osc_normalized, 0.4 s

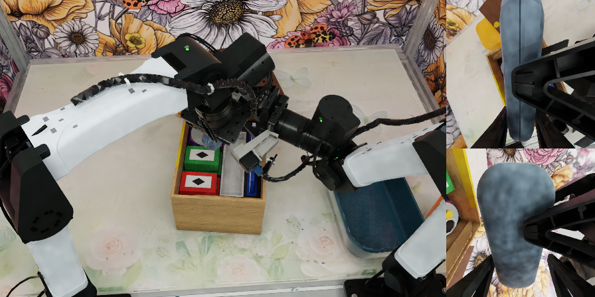R 311 -17 245, 52 85 12, -33 7 94, 80. L 262 23 240, 47 -7 -88, -49 -85 -19, 38. Camera -240 47 813, 61 -4 -79, -6 -100 0

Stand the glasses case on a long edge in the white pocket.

[0.001, 0.000, 0.003, 0.000, 0.000, 0.000, -0.76, 0.000, 0.000, 0.000, 0.000, 0.000, 0.000, 1.00]
